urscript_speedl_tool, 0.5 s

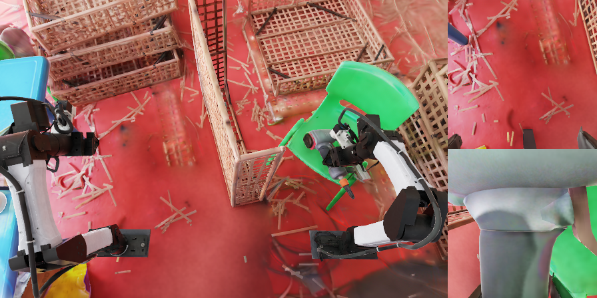R 373 943 337, -36 93 9, 92 34 19, 48. L -433 735 325, 1 90 44, 100 -1 0, 92. Camera 1032, -1 92 38, 100 1 0

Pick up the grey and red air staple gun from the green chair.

speedl(in_tool([-0.008, 0.000, 0.000, -0.01, -0.04, 0.02]), a=5) # right
rq_move(244) # right
speedl(in_tool([0.000, 0.000, 0.000, 0.00, 0.00, 0.00]), a=5) # left
rq_move(0) # left
